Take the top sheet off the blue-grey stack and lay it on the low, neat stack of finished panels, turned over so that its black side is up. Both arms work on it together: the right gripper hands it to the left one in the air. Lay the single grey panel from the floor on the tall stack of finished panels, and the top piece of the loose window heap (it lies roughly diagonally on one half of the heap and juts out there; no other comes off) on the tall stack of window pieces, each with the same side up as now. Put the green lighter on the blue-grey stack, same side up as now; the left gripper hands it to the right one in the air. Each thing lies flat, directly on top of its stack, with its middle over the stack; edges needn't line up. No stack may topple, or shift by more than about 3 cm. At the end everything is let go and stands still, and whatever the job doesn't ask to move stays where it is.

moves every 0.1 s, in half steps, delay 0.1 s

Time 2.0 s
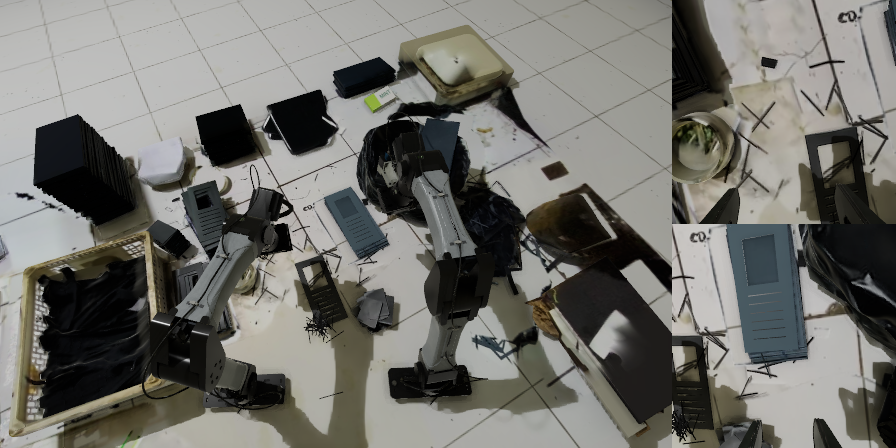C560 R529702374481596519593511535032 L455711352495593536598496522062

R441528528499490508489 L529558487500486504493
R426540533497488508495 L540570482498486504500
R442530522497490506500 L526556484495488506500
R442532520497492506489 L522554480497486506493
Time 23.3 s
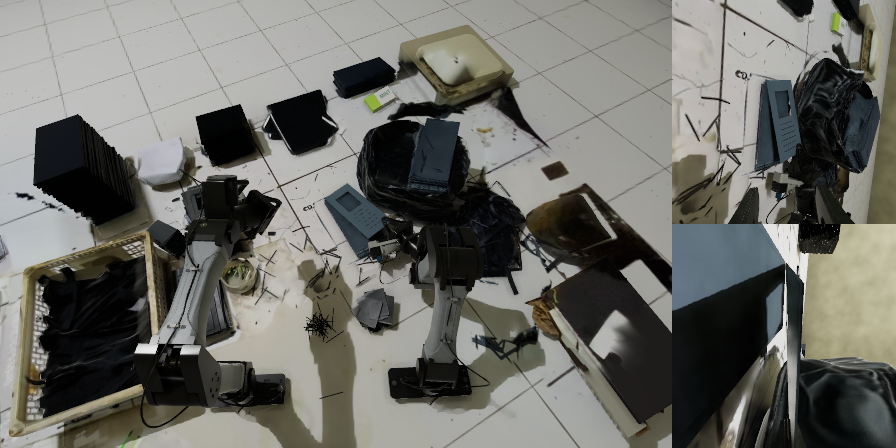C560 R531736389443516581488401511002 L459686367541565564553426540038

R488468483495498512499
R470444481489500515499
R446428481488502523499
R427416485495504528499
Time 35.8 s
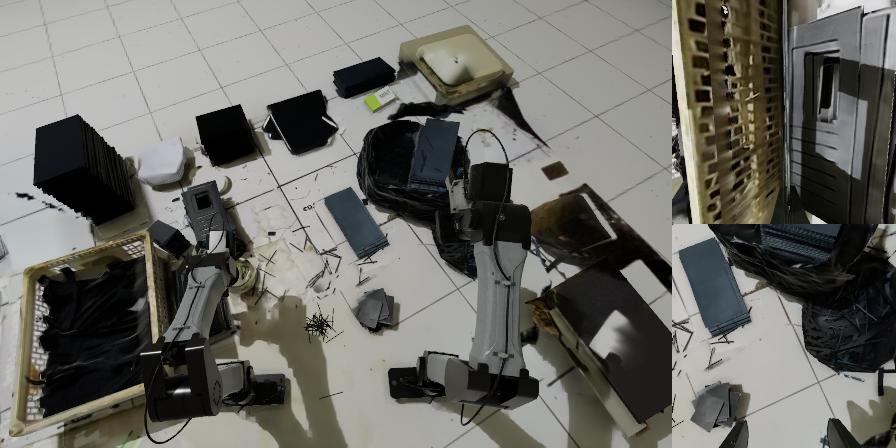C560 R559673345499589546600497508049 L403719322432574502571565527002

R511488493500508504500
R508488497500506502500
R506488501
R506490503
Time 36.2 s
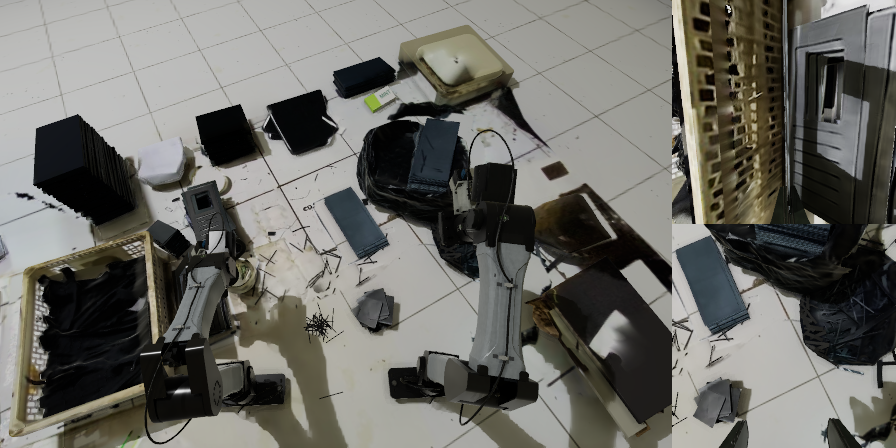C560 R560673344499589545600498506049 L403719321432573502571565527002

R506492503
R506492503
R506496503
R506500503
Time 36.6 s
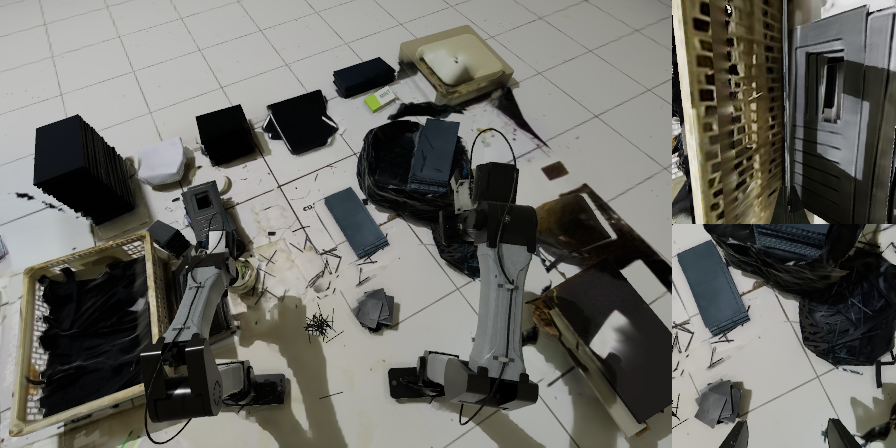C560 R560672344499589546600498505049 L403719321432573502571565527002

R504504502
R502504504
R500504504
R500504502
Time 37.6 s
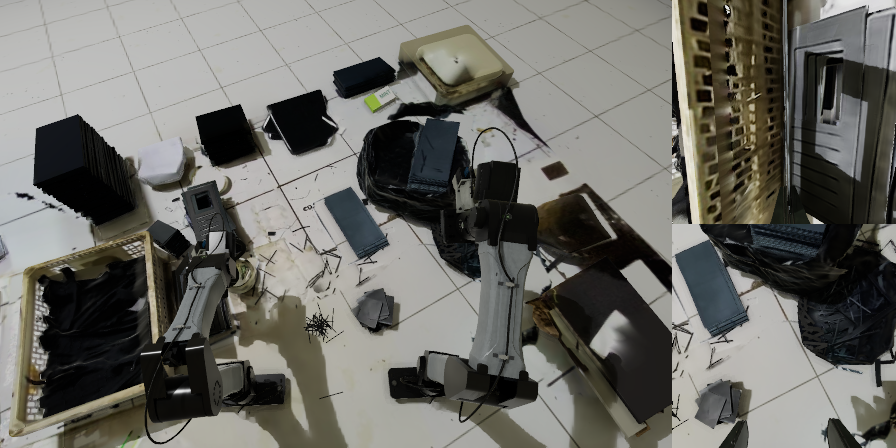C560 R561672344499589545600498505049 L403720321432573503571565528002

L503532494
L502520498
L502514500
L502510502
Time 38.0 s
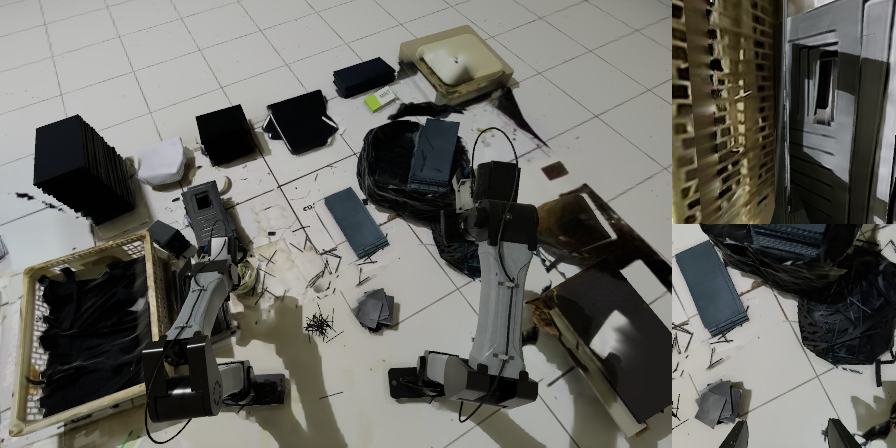C560 R561672344499589545600498505049 L403724321432573503571565528002

L502508500
L502508500
L502508500
L514514505498500498527
L525518510498500498527
L529528513500498498526
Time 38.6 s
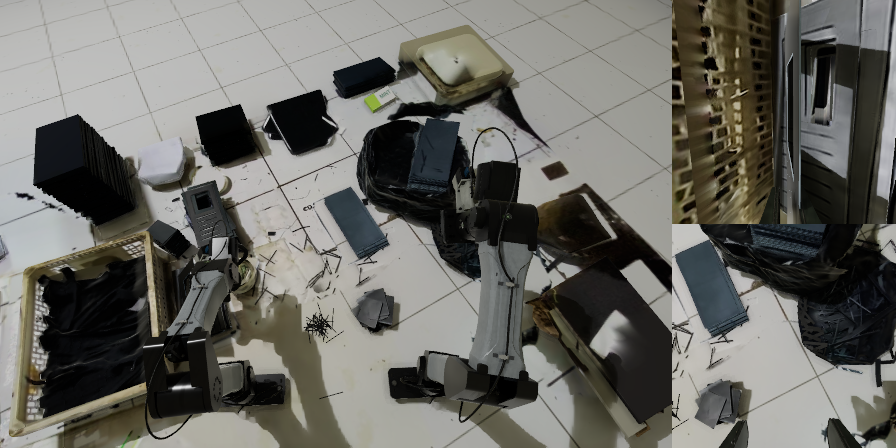C560 R561672344499589545600498504049 L404726321432574501571565526027

L527534513502498500510
L527534511504496500508
L529530511
L535518513506496501500
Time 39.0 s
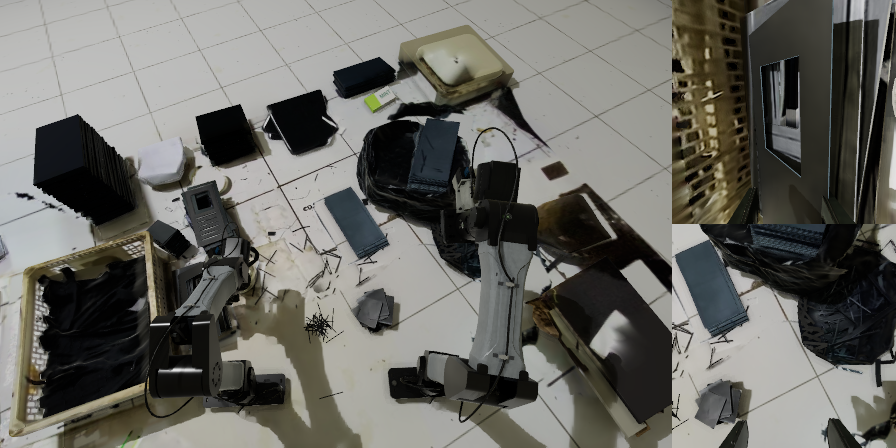C560 R561672344499589545600498504049 L408732323433574500572565525040

L541506516506496501500
L544468522510500499500
L545432532514502497500
L557440552525508492507
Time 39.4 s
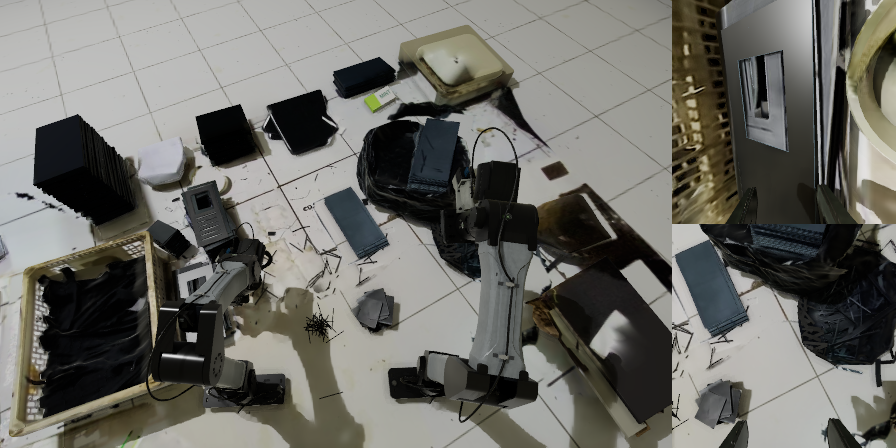C560 R561672344499589545600498504049 L413732323432574500572566522040

L573464559531514489507
L583488554528518485500
L566492541521512486500
L571494537520512484506
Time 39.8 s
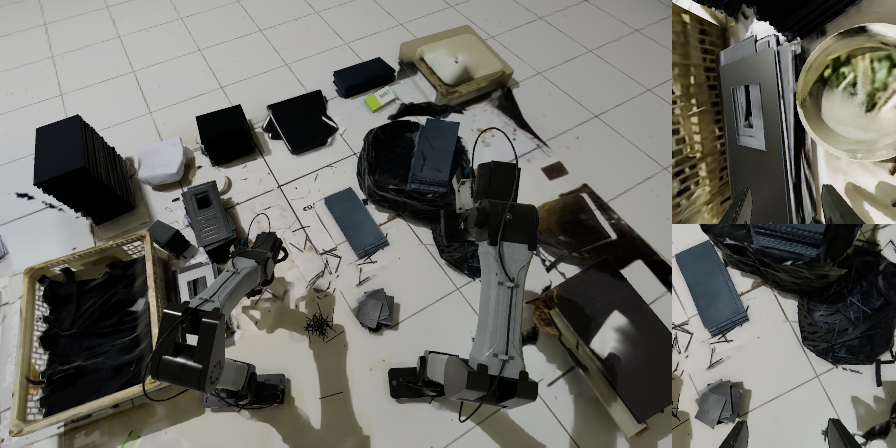C560 R561672344499589545600498504049 L423728330435575513576562521046

L581494540520516482506
L594496543522518480500
L575496533516514481500
L576498525514512481505
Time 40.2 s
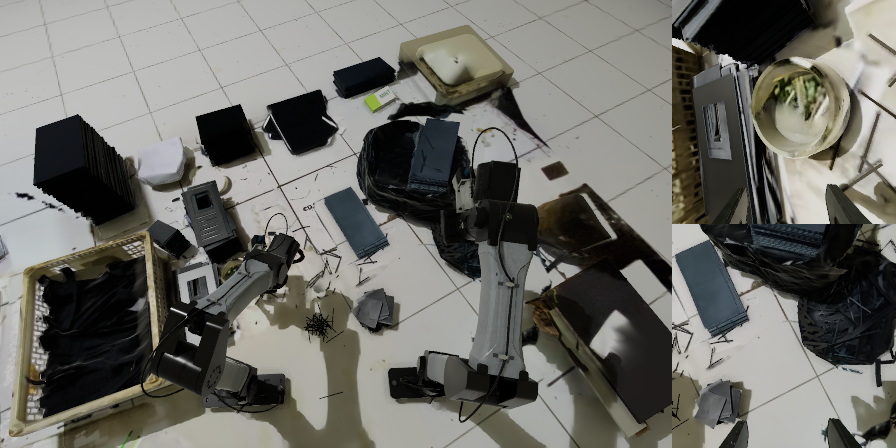C560 R561672344499589545600498504049 L434728334442577525581555517051

L584500524514516481505
L600500526514518479500
L578498520512514483500
L581498514510512481506
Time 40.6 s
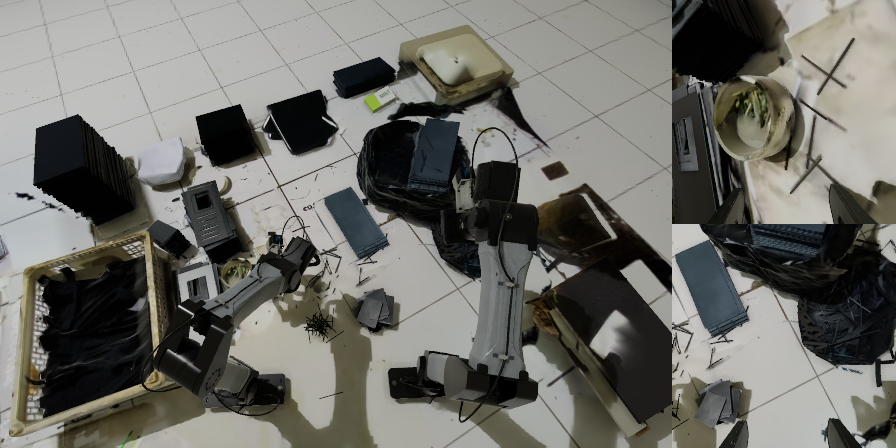C560 R561672344499589545600498504049 L446729337450579535587549512056

L587496510510516479506
L602498508510518477500
L582496508508514481500
L582496502508514481505
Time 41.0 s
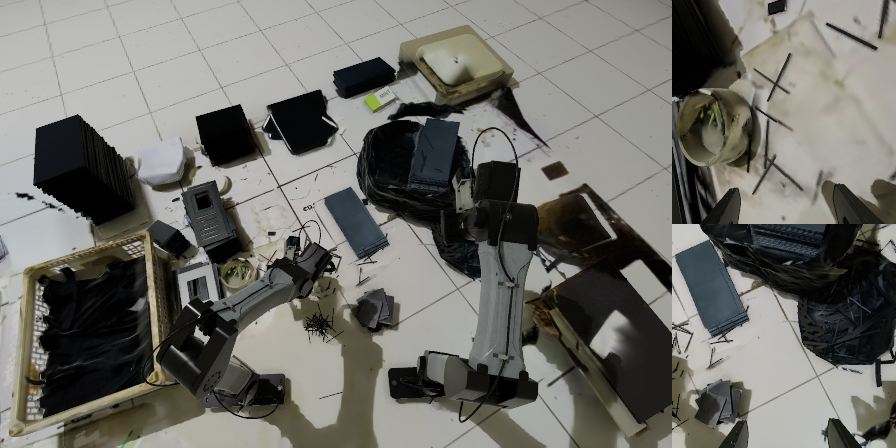C560 R561672344499589545600498504049 L458730337460581543591542505061

L591496499508514479505
L603496494506518476500
L583496494504514480500
L583494490504514478505
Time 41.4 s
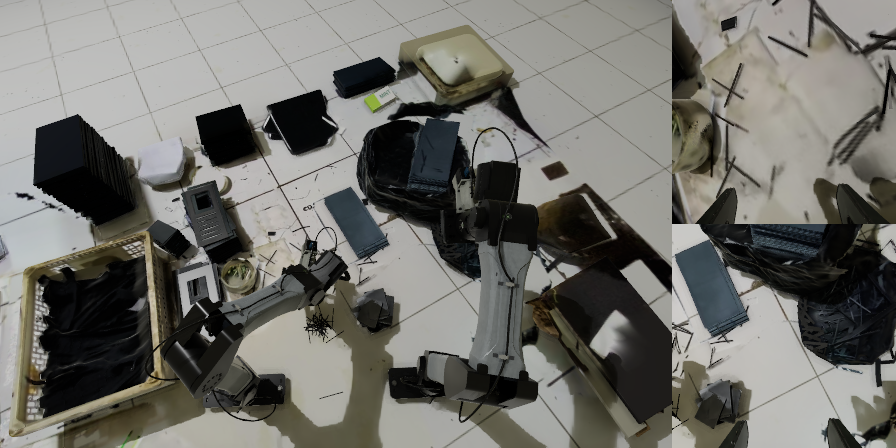C560 R561672344499589545600498504049 L471731336472582549594534496066

L590494485504516476505
L601494478502518476500
L578494481500514480500
L581494478500514480505
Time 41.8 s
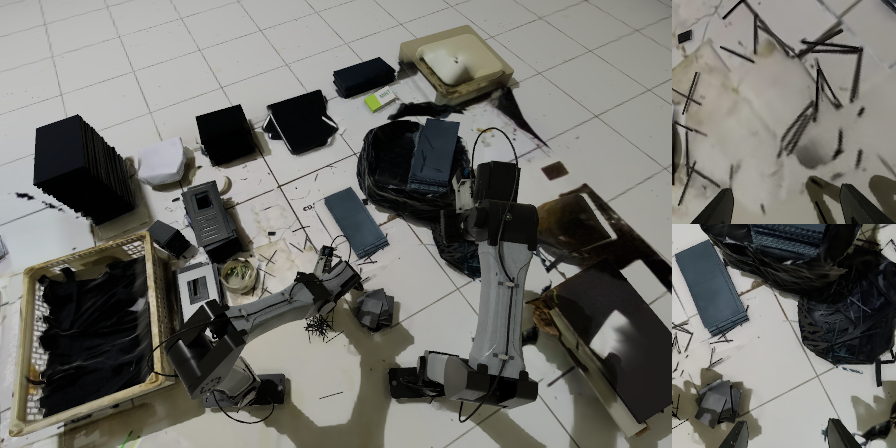C560 R561672344499589545600499504049 L481732333483583553595528488070

L587492472502516478505
L600492463500518476500
L577492471498514480500
L576492467498514480505
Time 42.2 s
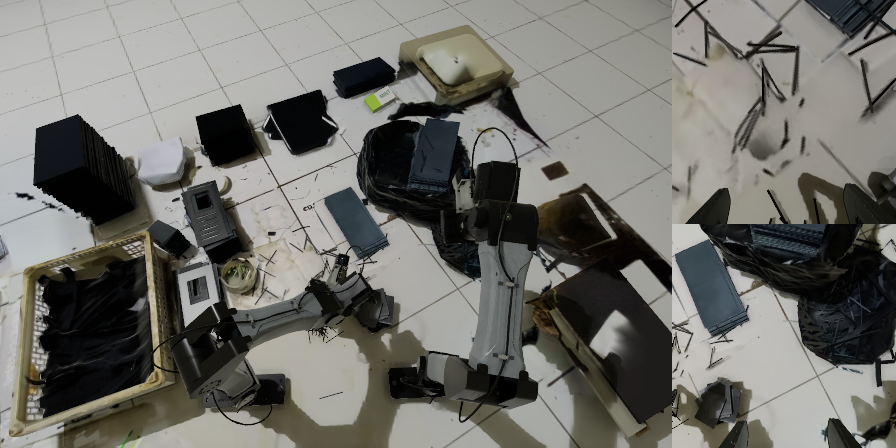C560 R561672344499589545600499504049 L493732328494584555596520479074

L582490460498516480505
L589492450496518478500
L572492461496514482500
L564488464496512482505
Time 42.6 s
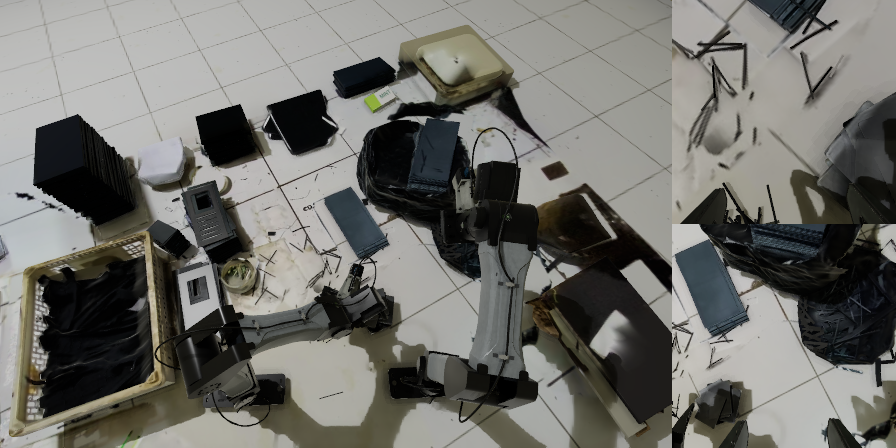C560 R561672344499589545600499504049 L503732322506584554594513470079

L560488466496510483505
L558488465496510483500
L551488471495508485500
L545488476495508487500
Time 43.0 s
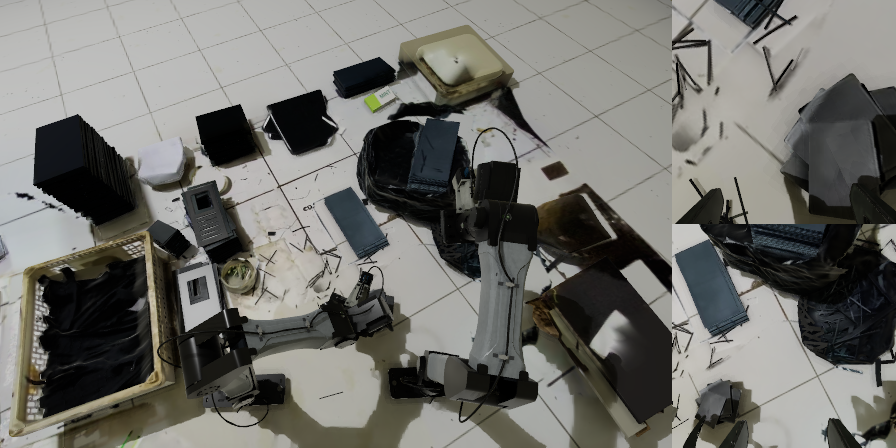C560 R561672344499589545600499504049 L509732317513584553593508464083

L542488478497506488500
L540488480497506488500
L538488482497506490500
L536488481497506490500
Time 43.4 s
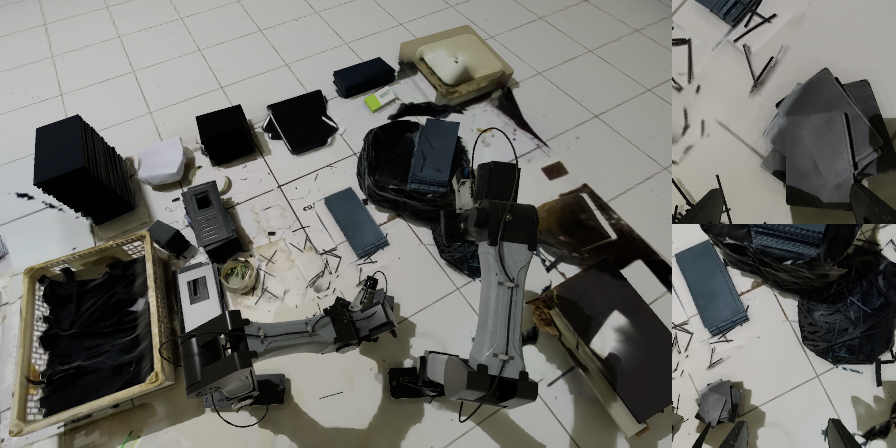C560 R561672344499589545600499504049 L512732314517584552592505461083

L538488482497506490500
L534488483497504490500
L529488489497502492500
L527488493497502492500
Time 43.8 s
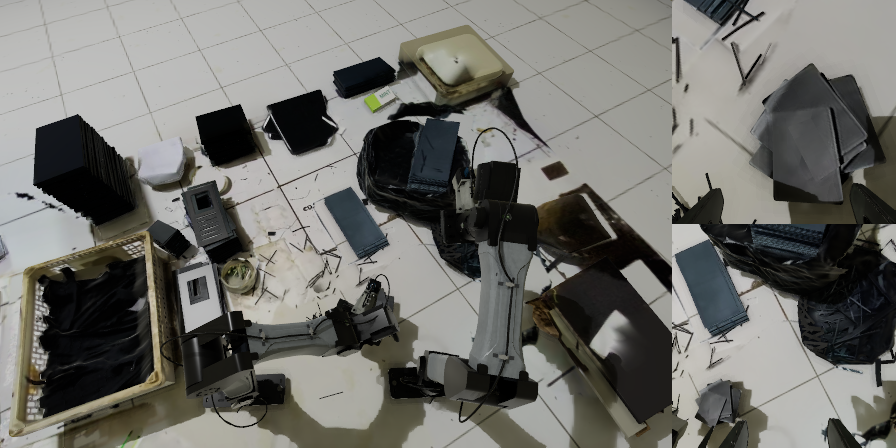C560 R561672344499589545600499504049 L514732313519584551591504460083

L525486492497502492500
L525486492497502492500
L525486492497502492500
L519490494499502494500
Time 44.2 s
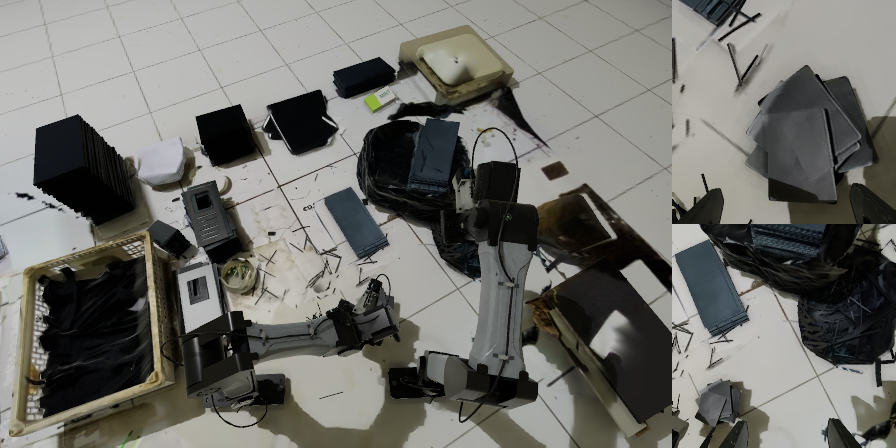C560 R561672344499589545600499504049 L515732312520584551591503460083

L511496495
L504500498
hold
hold
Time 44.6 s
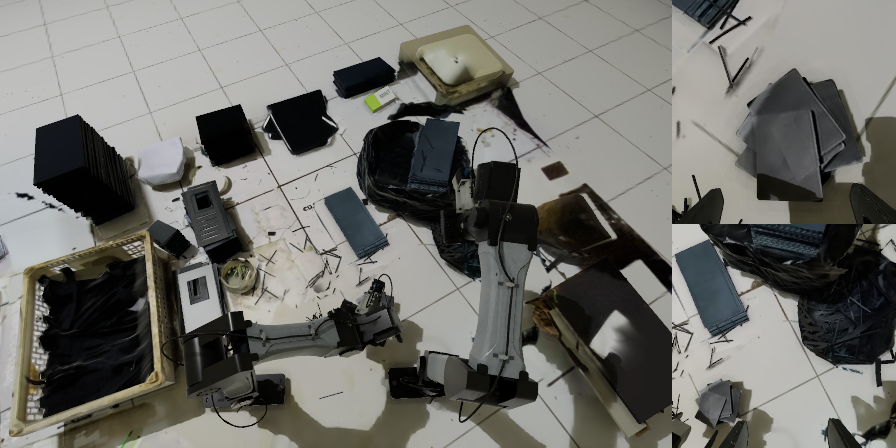C560 R561672344499589545600499504049 L517731312522584550591500459083

hold
L502520502
L504544502
L496552500
L478556494497498510500
L476540494497498510500
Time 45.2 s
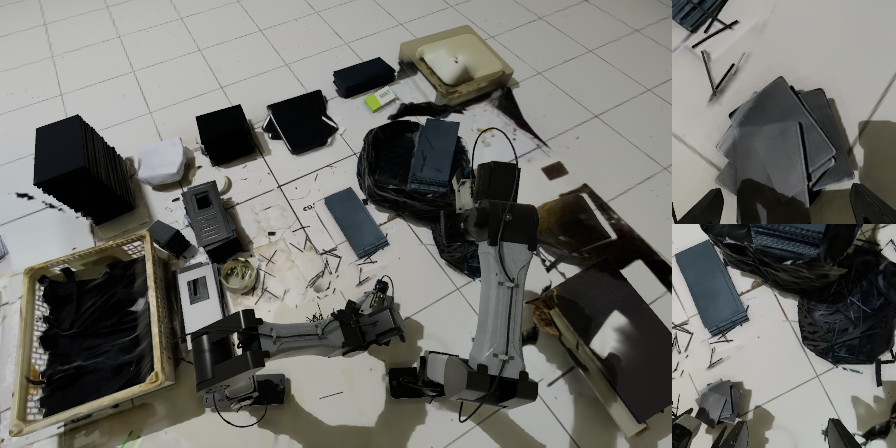C560 R561672344499589545600499504049 L520735313525582551591498459083

L480526494497498508500
L480520494497500506500
L480516494
L480516494
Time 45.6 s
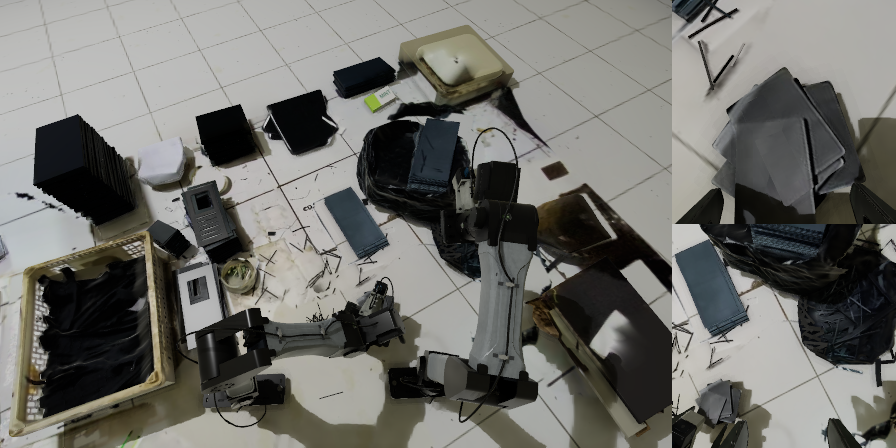C560 R561672344499589545600499504049 L520737313524583551592498460083

L480516494499500506500
L484512496
L492506499
L496500500500500500462
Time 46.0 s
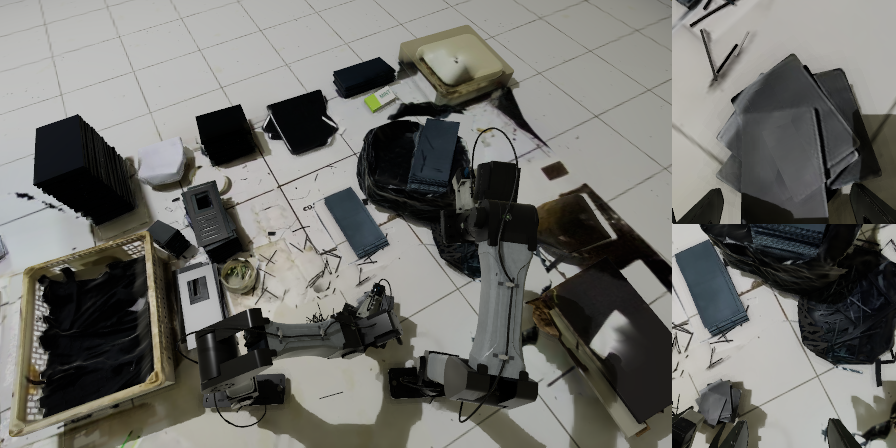C560 R561672344499589545600499504049 L517739312522584550592500460083

L500498500502500500462
L500498500502500500482
L500498502502500500493
L500498502502500500493
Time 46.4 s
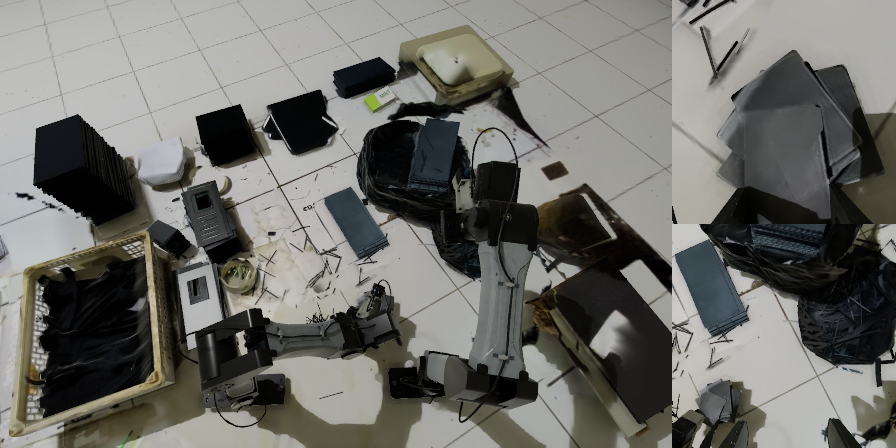C560 R561672344499589545600499504049 L517739312522584550591500460052

L500498502500500500493
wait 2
L497468514500494500490
L496438526500490500490
L497430554502480496490
L504430583505470488504
L495446590503466490500
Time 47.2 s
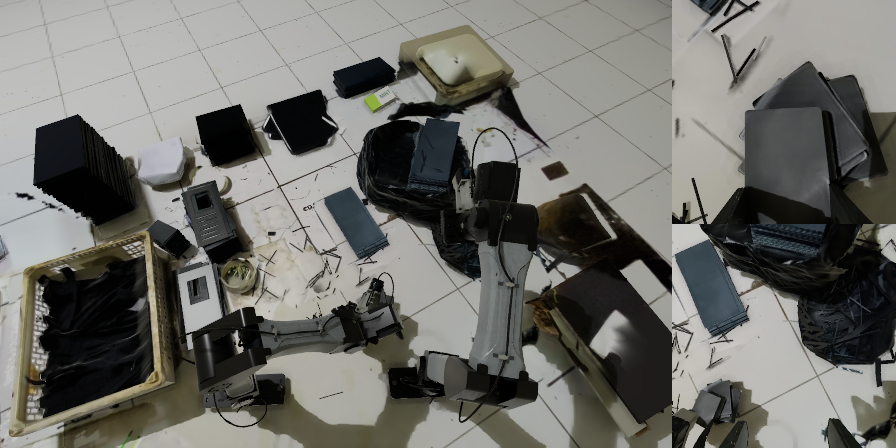C560 R561672344499589545600499504049 L515734315516585550593503464052

L483460589503464494490
L477472588500464496490
L474480586500464498504
L472480586500464498500
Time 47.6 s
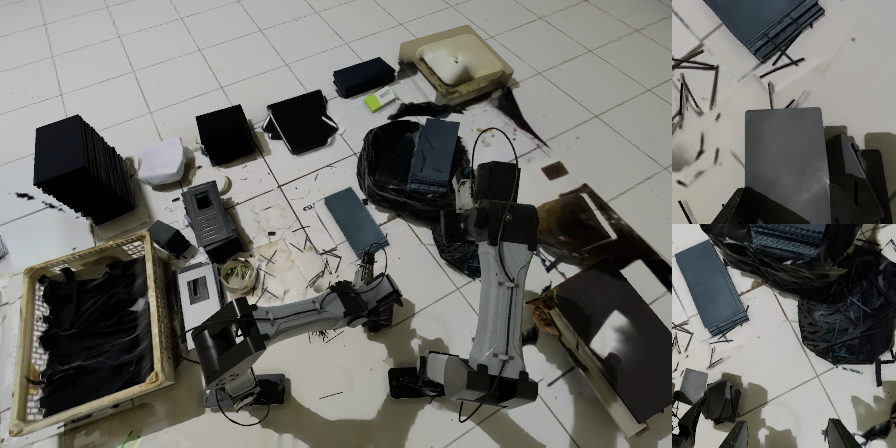C560 R561672344499589545600499504049 L512728329509584553598501481052

L468478585500464498490
L464478585502464498490
L458478584502464498504
L454478582502464498500
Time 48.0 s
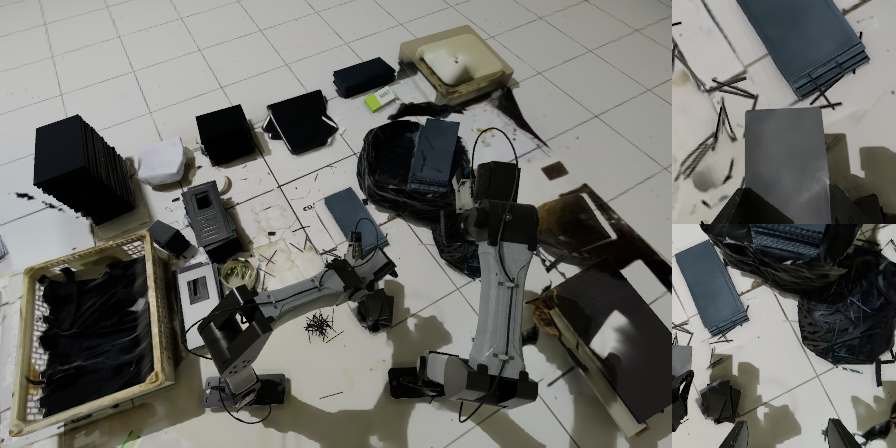C560 R561672344499589545600499504049 L506725341500585553600501499052

L452480584502464498490
L468486559502474498490
L462486557500476498504
L454486558500474500500
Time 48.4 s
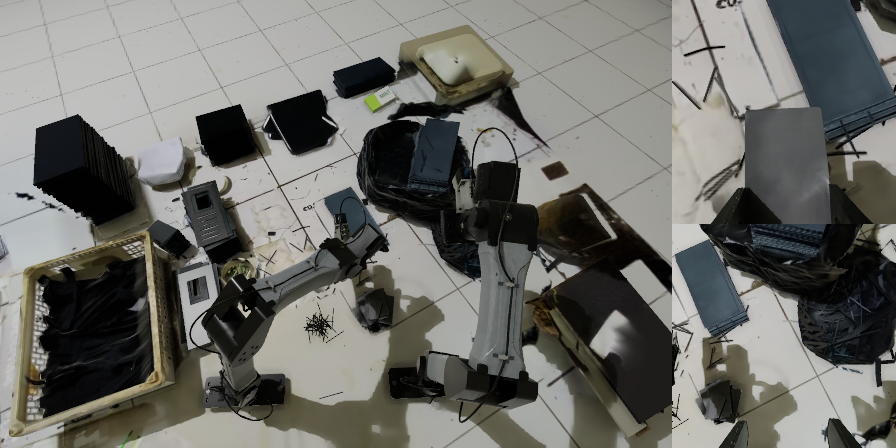C560 R561672344499589545600499504049 L500723352492584553599500515052

L443482573500468498490
L459488554500474498490
L457488552502474498504
L449488553502472500500
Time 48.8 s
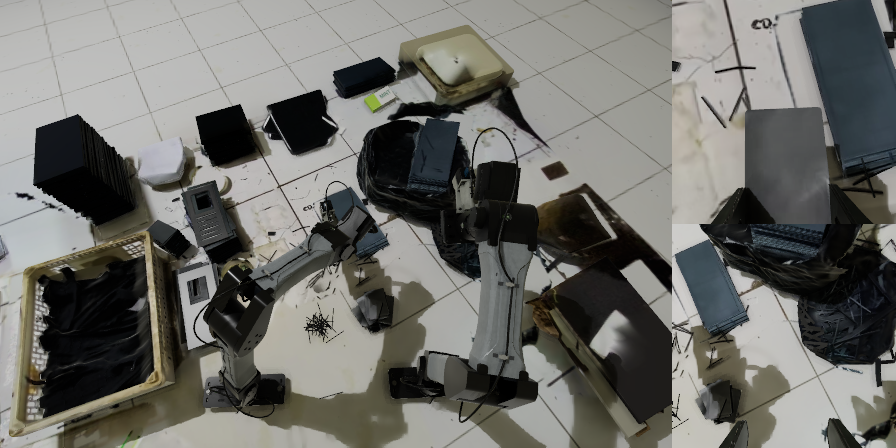C560 R561672344499589545600499504049 L492720360485585551596500528052

L434484564502468500490
L449488549502474500490
L449488547502476500504
L443488547500474500500
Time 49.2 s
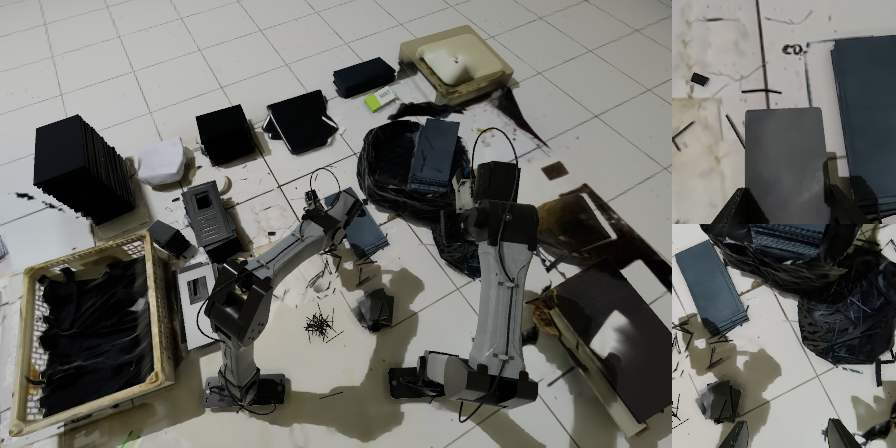C560 R561672344499589545600499504049 L484719367478585549591500540052

L426486557500468500490
L441490545502474500490
L442490541502476500504
L436490538502474500500
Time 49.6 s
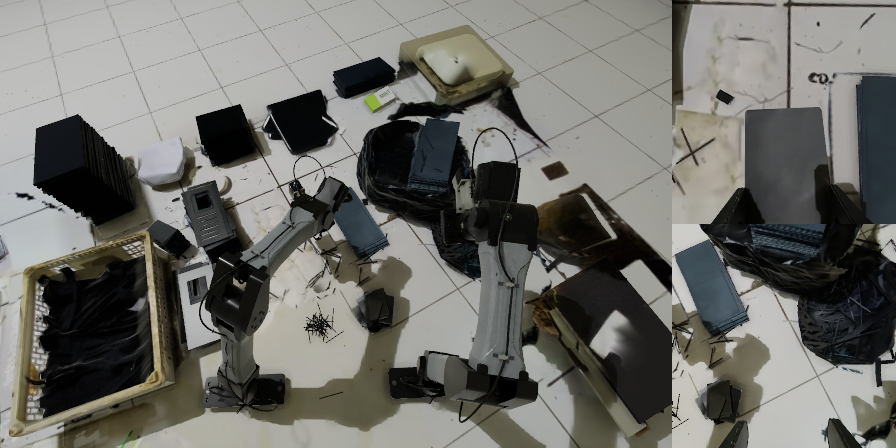C560 R561672344499589545600499504049 L474717374472585545586500552052

L421488547502468500490
L438492536502476500490
L438494534502476500504
L433492532500474500500
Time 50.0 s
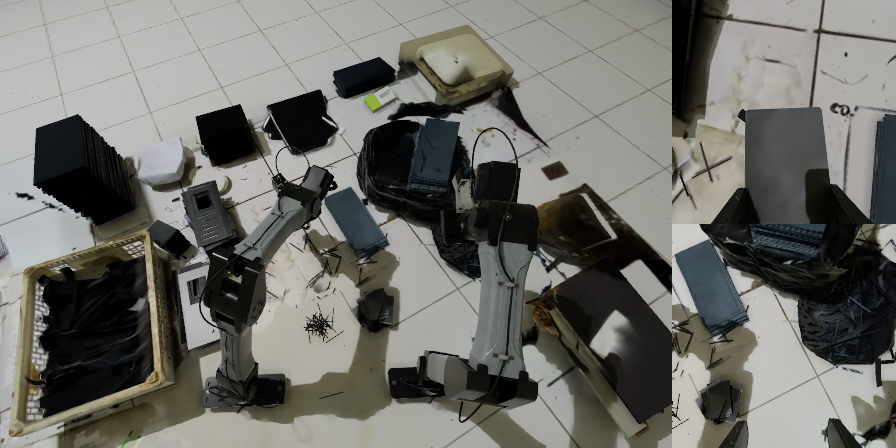C560 R561672344499589545600499504049 L464715379467585542578500562052

L414490538500468500490
L433494530502476500490
L433494526502476500504
L429494523500476500500
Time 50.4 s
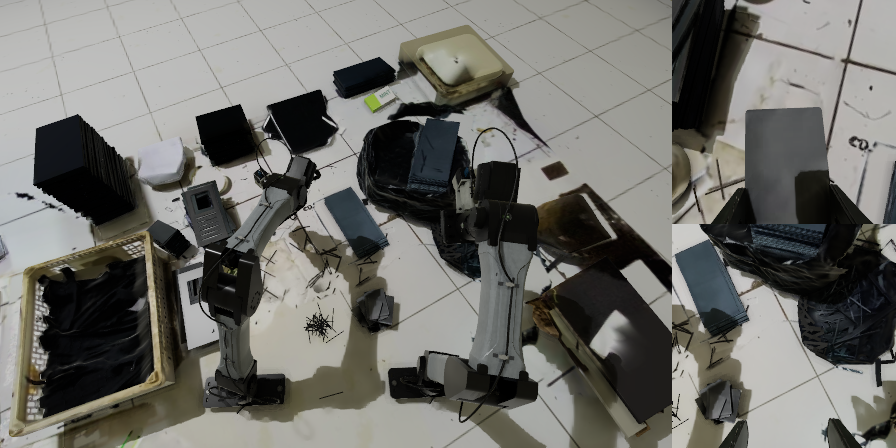C560 R561672344499589545600499504049 L453714383462585537569500572052

L413494528502470500490
L430498521502476500490
L430498515500476502504
L428498513500474502500
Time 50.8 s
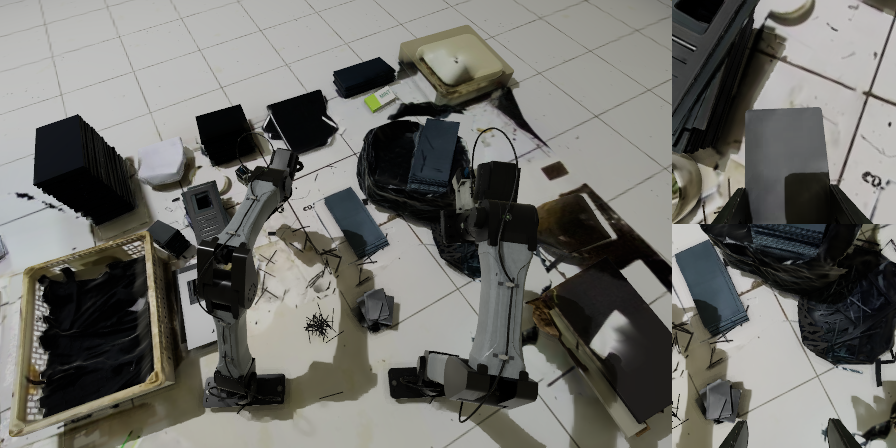C560 R561672344499589545600499504049 L442713385458585532561500579052

L410498517502470502490
L426500513502476502490
L427502509500476502504
L425502507500476500500
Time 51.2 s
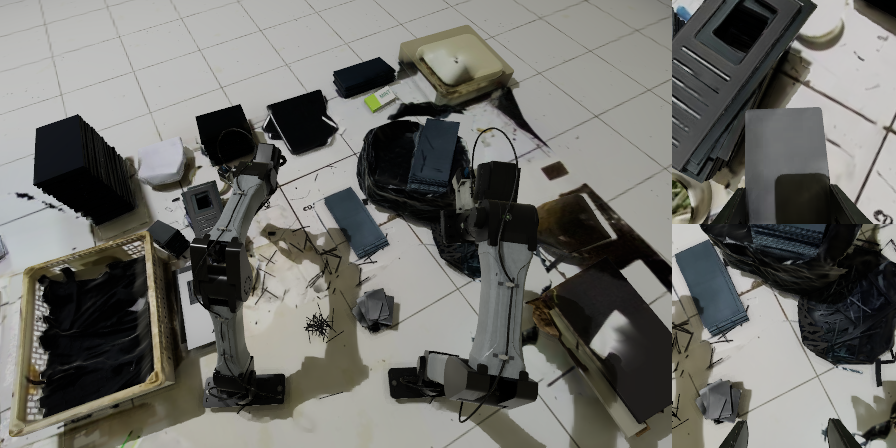C560 R561672344499589545600499504049 L431713387454585527551500586052

L409504507502470500490
L427504505500476502490
L428506501500476502504
L424506501500476502500
